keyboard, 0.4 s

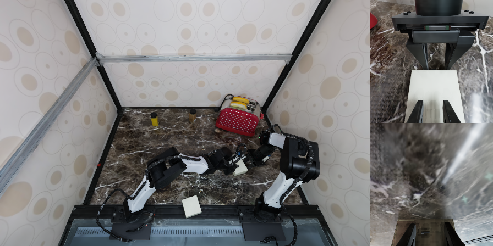R 362 846 388, -38 92 -12, 29 0 -96, 36. L 283 806 373, 80 55 23, 28 1 -96, 25. Camera 870, 0 76 64, 100 0 0

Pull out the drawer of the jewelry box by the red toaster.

R> d1 w1 L> r1 x1
